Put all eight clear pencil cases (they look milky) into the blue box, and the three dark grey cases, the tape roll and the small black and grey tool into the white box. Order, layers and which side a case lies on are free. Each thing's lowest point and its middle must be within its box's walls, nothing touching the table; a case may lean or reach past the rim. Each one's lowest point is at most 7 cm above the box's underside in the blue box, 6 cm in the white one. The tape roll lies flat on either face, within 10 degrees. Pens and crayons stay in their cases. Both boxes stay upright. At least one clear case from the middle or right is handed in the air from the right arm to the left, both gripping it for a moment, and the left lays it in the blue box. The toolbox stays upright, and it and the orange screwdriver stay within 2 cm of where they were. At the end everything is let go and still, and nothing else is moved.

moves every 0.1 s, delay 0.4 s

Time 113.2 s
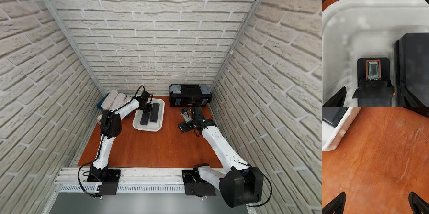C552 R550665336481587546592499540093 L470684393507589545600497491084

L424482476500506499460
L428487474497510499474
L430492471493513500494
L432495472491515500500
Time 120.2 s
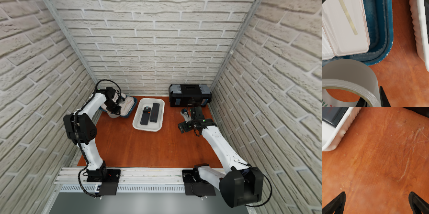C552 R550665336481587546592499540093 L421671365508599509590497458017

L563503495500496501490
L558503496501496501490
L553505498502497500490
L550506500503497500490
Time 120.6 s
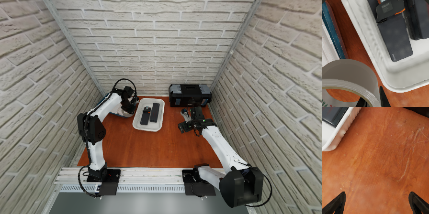C552 R550665336481587546592499540093 L450669366510599512588497453017

L536515500503497500490
L524523499502497500490
L510523499502497500490
L502520500503498500490
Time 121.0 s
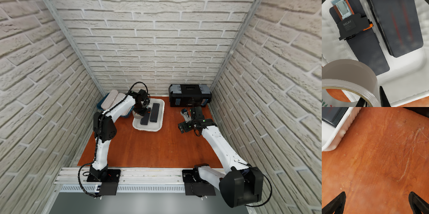C552 R550665336481587546592499540093 L472677366509599510587496452017

L500513501503498500490
L501506502504499500490
L502496503504499500490
L501493502503499500490
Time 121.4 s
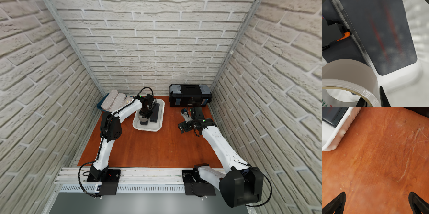C552 R550665336481587546592499540093 L478687365509599509588496452017

L500493501503499500490
L500493501503499500490
L500493500503499501490
L500493500503499501490
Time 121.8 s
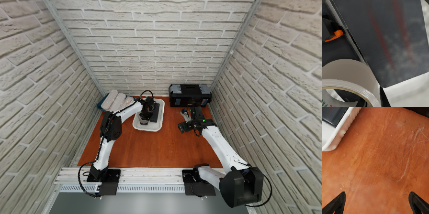C552 R550665336481587546592499540093 L478692365509599509588496452017

L500493500503499501490
L500493500503499500490
L500493500503499501490
L500493500503499501490
L501487503502498501514
L503482505502498502513
L503482506502498501511
L502484502
L498490495
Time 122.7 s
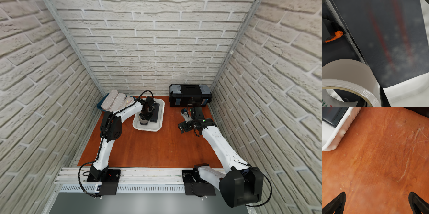C552 R550665336481587546592499540093 L478692365509599509588496452017

L498493494
L497487492
L496480491497500502500
L496467490497500502500
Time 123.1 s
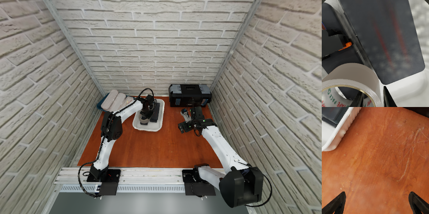C552 R550665336481587546592499540093 L479688368510599513588497453029

L496457490497500502500
L495452487497500502500
L492452483497500502500
L490466481496500503540
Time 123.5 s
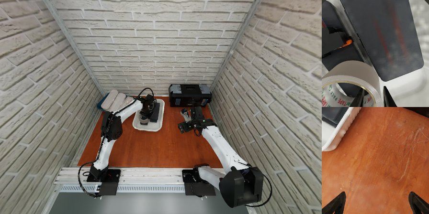C552 R550665336481587546592499540093 L479686368509599512588497453029

L490476480496500503540
L492484483496500503540
L494485487498500502526
L496484490499500501516
